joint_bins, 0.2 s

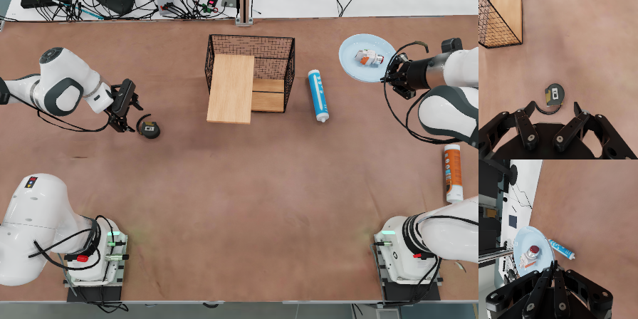R joints 19 -40 -7 -165 11 158 67, 432 -411 310, 49 25 -83, -74 -38 -55, 4. L joints 83 39 -82 -148 34 144 75, 417 410 96, -8 -34 -94, -97 23 0, 89. Camera -89 22 1038, 35 1 -94, -1 -100 -1

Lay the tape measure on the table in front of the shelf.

128 128 128 128 128 128 128 0 106 127 151 129 135 142 123 255
